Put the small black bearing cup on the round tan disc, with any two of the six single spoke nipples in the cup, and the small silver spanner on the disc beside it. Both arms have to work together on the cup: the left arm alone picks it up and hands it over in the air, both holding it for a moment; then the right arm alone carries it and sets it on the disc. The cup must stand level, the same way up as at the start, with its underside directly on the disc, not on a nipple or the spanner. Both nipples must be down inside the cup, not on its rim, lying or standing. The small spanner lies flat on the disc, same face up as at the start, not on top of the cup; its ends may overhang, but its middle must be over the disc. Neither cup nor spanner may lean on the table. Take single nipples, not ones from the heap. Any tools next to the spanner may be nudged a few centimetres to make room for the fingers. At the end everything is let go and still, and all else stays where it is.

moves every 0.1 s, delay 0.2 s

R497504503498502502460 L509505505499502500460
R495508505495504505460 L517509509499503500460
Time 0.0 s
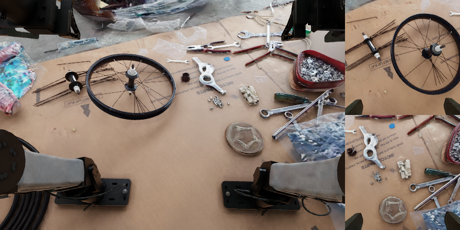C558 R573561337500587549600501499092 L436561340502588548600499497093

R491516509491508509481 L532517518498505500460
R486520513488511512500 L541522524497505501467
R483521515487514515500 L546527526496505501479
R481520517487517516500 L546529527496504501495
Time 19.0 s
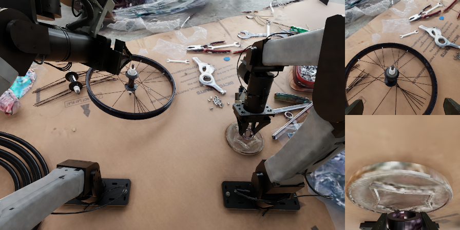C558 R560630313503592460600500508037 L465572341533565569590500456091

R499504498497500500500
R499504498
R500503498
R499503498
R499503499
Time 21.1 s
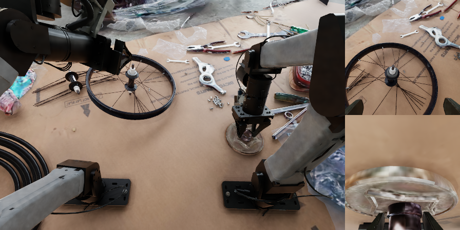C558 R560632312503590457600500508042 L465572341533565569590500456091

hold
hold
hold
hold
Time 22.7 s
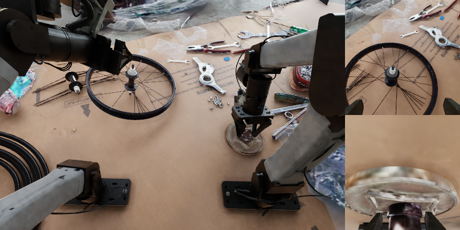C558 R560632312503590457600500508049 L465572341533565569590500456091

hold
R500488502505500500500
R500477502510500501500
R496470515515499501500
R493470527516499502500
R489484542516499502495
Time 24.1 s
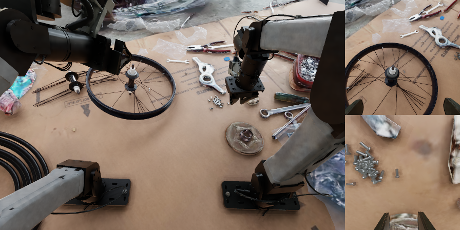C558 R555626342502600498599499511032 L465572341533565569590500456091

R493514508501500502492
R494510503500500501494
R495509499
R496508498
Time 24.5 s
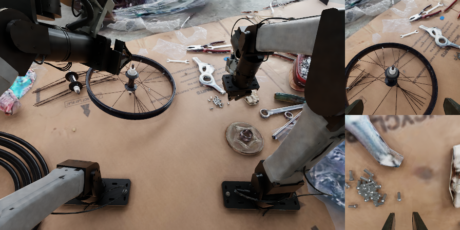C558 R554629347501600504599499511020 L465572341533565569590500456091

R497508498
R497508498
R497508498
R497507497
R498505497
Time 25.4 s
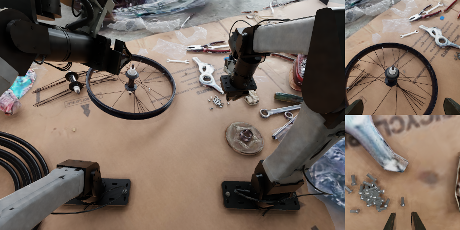C558 R553630348500600504599499511019 L465572341533565569590500456091

hold
hold
hold
hold
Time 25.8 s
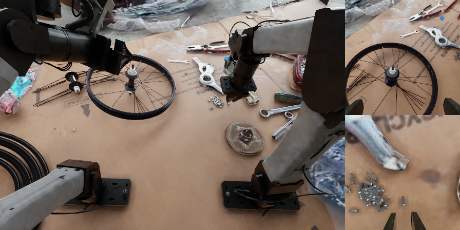C558 R553631347500600503599499511019 L465572341533565569590500456091

R500504500499499500500
R500508500
R500510500498498500500
R500509500497498500500
R500508501498497500500
R500507502499497500500
R500505503500497500500
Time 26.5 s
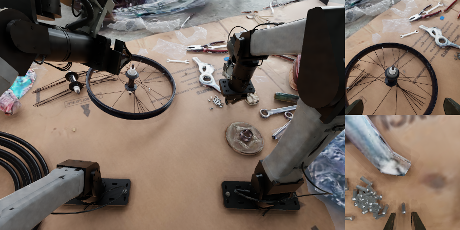C558 R553635347500600500599500511019 L465572341533565569590500456091

R500503502
hold
hold
hold
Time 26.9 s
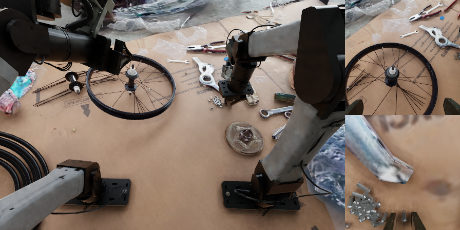C558 R552636347500600499599500512019 L465572341533565569590500456091

R500500501500498500495
R500500501500498500495
R500500501500498499494
R501500501500498499495
R500500501500498500495
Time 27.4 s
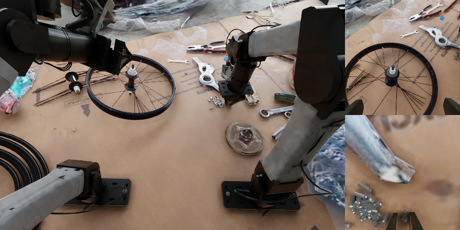C558 R552636347500600499599500512014 L465572341533565569590500456091

R501500501500499500495
R500500501500500500495
hold
hold
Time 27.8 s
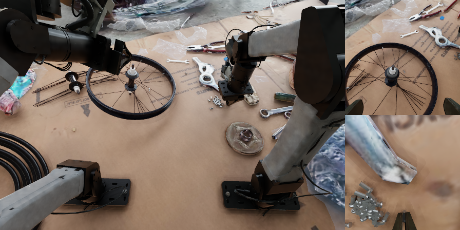C558 R552636347500600499599500514005 L465572341533565569590500456091

hold
R500486505505500500507
R499473510510500501500
R503460496505501501500
R507448481501503500500
R511454466501503500500
R514465460505503500500
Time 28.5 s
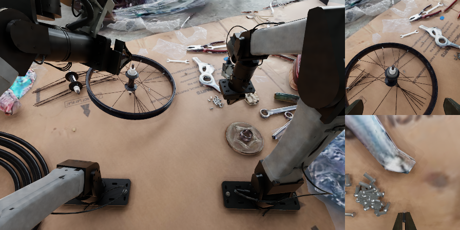C558 R552632344500600498599500514005 L465572341533565569590500456091

R517479450504503500500
R519490444
R517496452
R515498457
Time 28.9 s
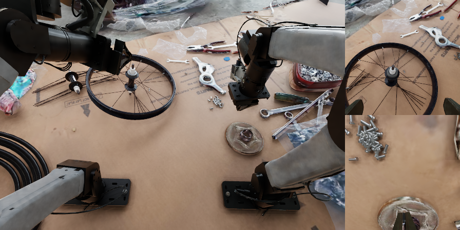C558 R556622330500600499599500512005 L465572341533565569590500456091

R511503469
R508508476
R506510485
R505510492
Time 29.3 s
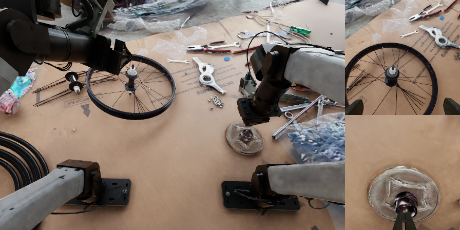C558 R559623317500600498599500512005 L465572341533565569590500456091

R504504498
R503500498
R503498499
R503498499
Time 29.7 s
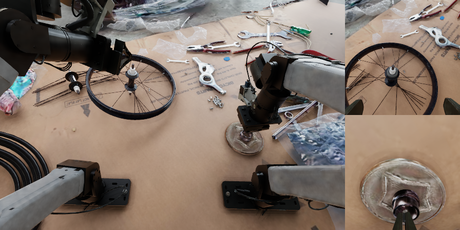C558 R560627314500600497599501513005 L465572341533565569590500456091

R503498499
R503498499
R503498499
R502499500
hold
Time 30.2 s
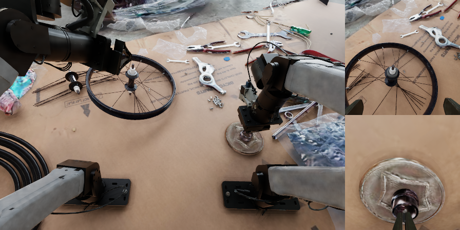C558 R560626314500600499599500512005 L465572341533565569590500456091

hold
hold
hold
R501500500500500500514
R501500500500500500510
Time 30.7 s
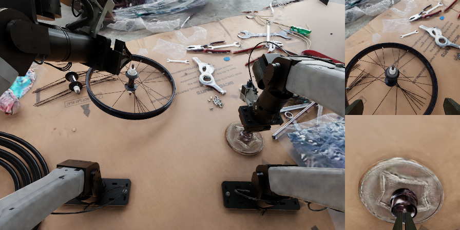C558 R560626314500600499599500511005 L465572341533565569590500456091

hold
hold
hold
hold
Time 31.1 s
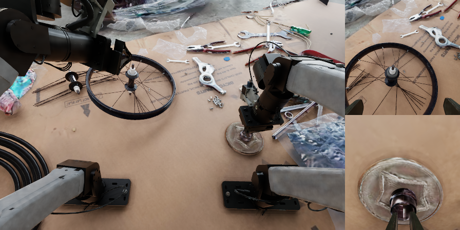C558 R560626314500600499599500511015 L465572341533565569590500456091

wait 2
R499491511504500500500
R499482522508500500500
R492483527508510501507
R486486529506521501507
R480493526502532502500
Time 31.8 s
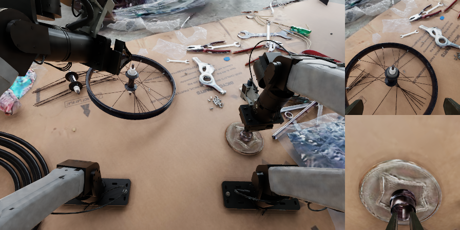C558 R560625316500600502599500511017 L465572341533565569590500456091

R476498526500539503500
R475498527501543503500
R474497527501545502500
R474497526501546502500
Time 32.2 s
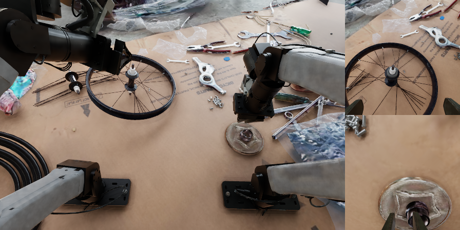C558 R555624323499600504599501485021 L465572341533565569590500456091

R474498527501547503500
R475500526501547503500
R475501526500547503500
R476504524500545503500
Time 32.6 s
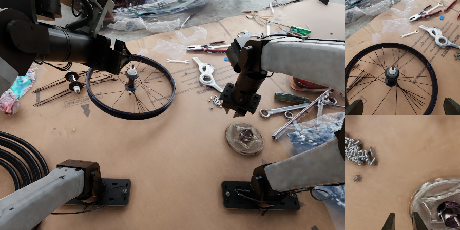C558 R548625329499600503584502446021 L465572341533565569590500456091

R477506524500544503500
R480508521500540502500
R481509519500536502500
R484507516500530502500
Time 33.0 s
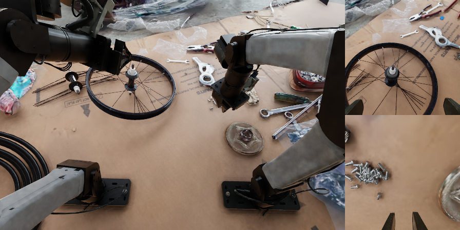C558 R542627336499600503554503416021 L465572341533565569590500456091

R486506514500525502500
R487504512501519502500
R488503511501514502500
R490501508500509501500
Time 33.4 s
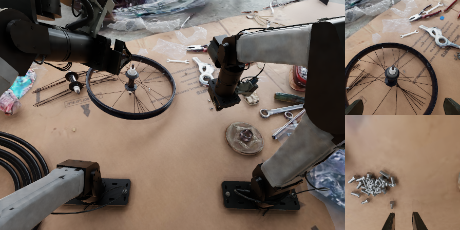C558 R539630339499600503528503404021 L465572341533565569590500456091

R491500507500505501500
R491499507
R491499506
R491499506
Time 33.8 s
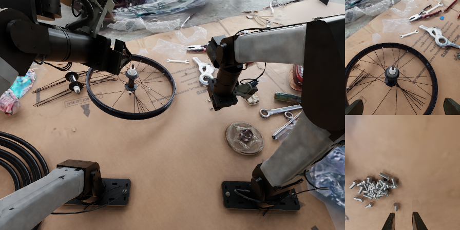C558 R538631340499600503519503402021 L465572341533565569590500456091

R493500504
R497500502
hold
hold
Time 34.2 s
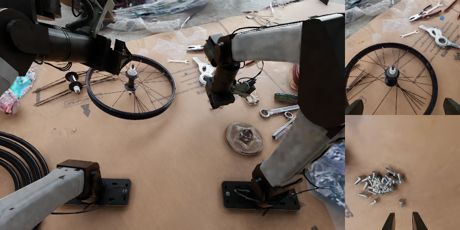C558 R537631341499600504518504402021 L465572341533565569590500456091

hold
R499505500499499500500
R498509500498499499500
R498511500
R498507501
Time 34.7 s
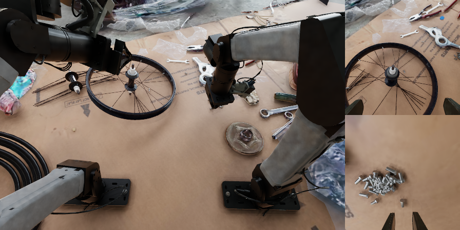C558 R536631341499600503518503402021 L465572341533565569590500456091

R499505501499500500500
R500507501
R499509501498500499500
R499509501
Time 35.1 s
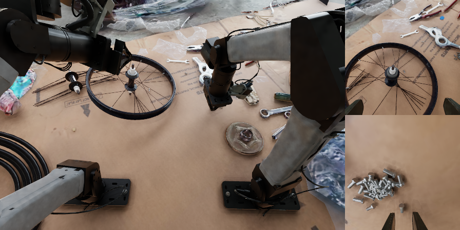C558 R536634341499600501519501402021 L465572341533565569590500456091

R499506501
R500502501
hold
hold
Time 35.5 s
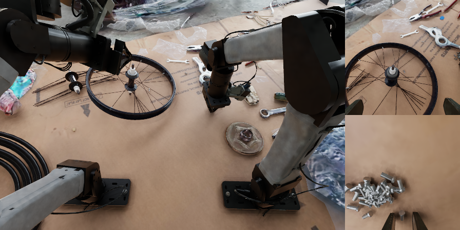C558 R535636341500600499519499402021 L465572341533565569590500456091

hold
R500501501500499500495
R500501500500499500495
R501501500500499500494
R501501500500499500494
R501501499499500500494
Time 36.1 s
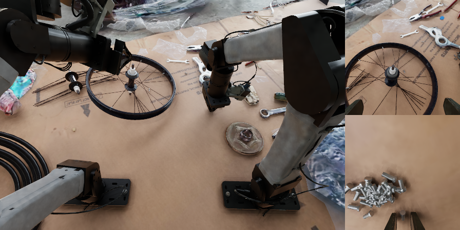C558 R535636342500600499519499402017 L465572341533565569590500456091

R501501499499500500495
R501501499499500500495
R501501499499500500495
hold
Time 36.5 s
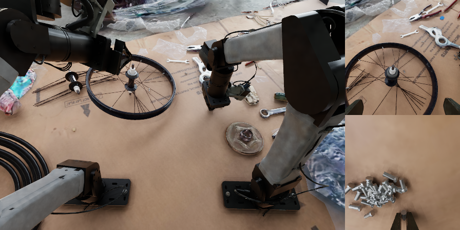C558 R535636342500600499519500402006 L465572341533565569590500456091

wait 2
R498488504505499501507
R497475508509499503500
R507461496505500502500
R516448484500501500500
R528456472
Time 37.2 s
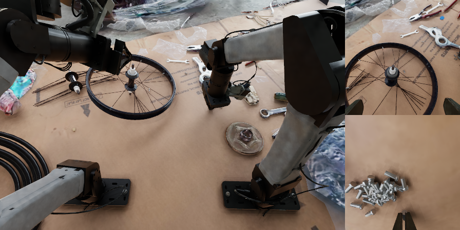C558 R535635341499600500519500402005 L465572341533565569590500456091

R538469468504501501500
R544484456
R545494450
R538498456
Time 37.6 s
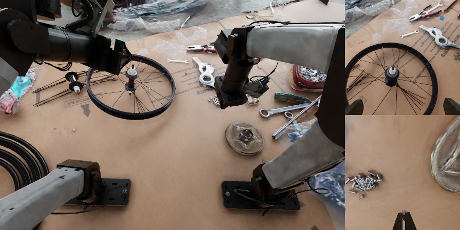C558 R544622332499600499518499402005 L465572341533565569590500456091

R533500461
R524506471
R518511477
R511514484
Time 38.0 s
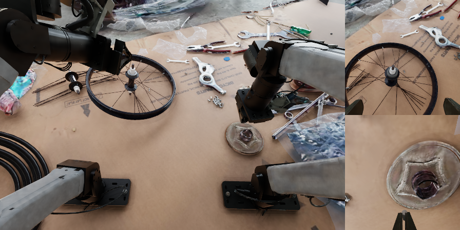C558 R556622319499600500516500401005 L465572341533565569590500456091

R507513490
R504508494
R503504495
R502501496
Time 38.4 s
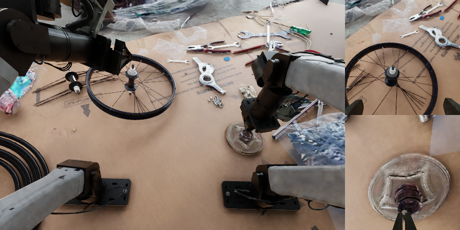C558 R559626314499600498519498402005 L465572341533565569590500456091

R502501497
R502501496
R502501496
R502500497
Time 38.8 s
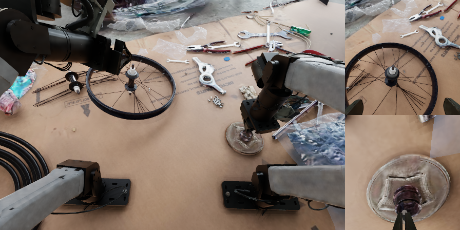C558 R559626314499600498520498402005 L465572341533565569590500456091

hold
hold
hold
hold
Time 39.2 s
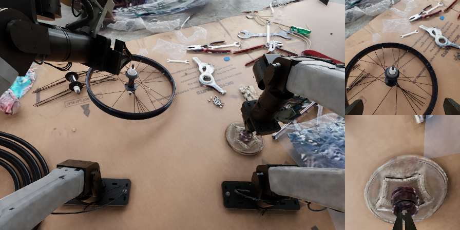C558 R560626313499600499519499402005 L465572341533565569590500456091

hold
R500500500500501499514
R500500500500501499510
hold
hold
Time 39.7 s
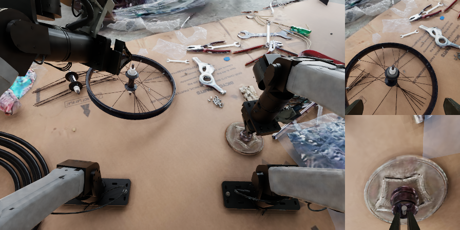C558 R560626313499600499519499402013 L465572341533565569590500456091

hold
hold
hold
hold
